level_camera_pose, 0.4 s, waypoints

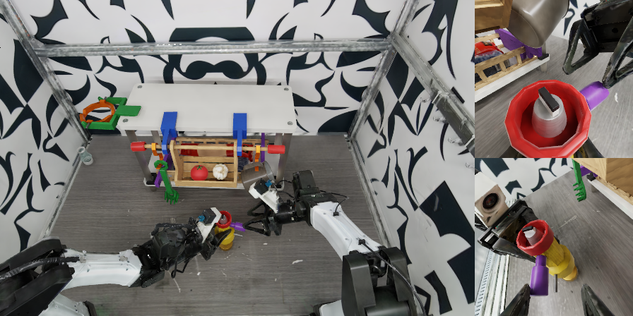R 29 726 372, -90 43 5, 23 37 90, 53. L -47 753 362, 74 30 61, 63 0 -77, 40. Camera 889, 0 77 63, 100 1 0
R507681343410543505523537590053 L488688341574530561563500423040

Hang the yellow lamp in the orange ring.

R520675340413547514535539585054 L489685341575524561563499423000
